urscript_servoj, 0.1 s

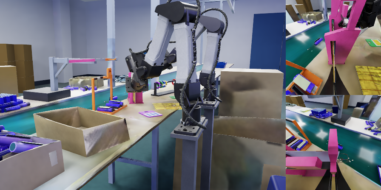R joints -7 83 33 19 -34 -20, 382 -172 118, 77 47 -44, 53 -85 1, 8. L joints -23 95 29 36 32 16, 322 -12 81, 48 -78 -41, -85 -53 0, 2. Camera -165 1025 258, 39 -90 -18, -92 -39 0
servoj([-0.1159, 1.4532, 0.5691, 0.3329, -0.5875, -0.3436]) # right
rq_move(234) # right
servoj([-0.4049, 1.6508, 0.5084, 0.6346, 0.5520, 0.2838]) # left
rq_move(250) # left

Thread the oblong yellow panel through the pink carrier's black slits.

servoj([-0.1159, 1.4550, 0.5694, 0.3205, -0.5653, -0.3489]) # right
rq_move(255) # right
servoj([-0.4190, 1.6796, 0.5408, 0.6345, 0.5397, 0.2738]) # left
rq_move(255) # left
